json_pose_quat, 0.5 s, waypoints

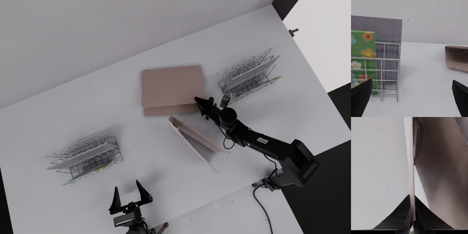R 469 -125 85, 90 36 -23, -28 8 -96, 1. L 240 285 117, 99 -10 -2, -10 -99 8, 88. Camera 253 68 922, 21 -8 -97, -39 -92 0
{"right": {"position": [0.469, -0.125, 0.085], "rotation": [0.541, -0.610, 0.495, -0.300], "gripper": 0.001}, "left": {"position": [0.240, 0.285, 0.117], "rotation": [0.062, 0.714, -0.007, 0.697], "gripper": 0.088}}

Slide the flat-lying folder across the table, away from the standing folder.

{"right": {"position": [0.529, -0.002, 0.092], "rotation": [0.577, -0.672, 0.405, -0.225], "gripper": 0.000}}
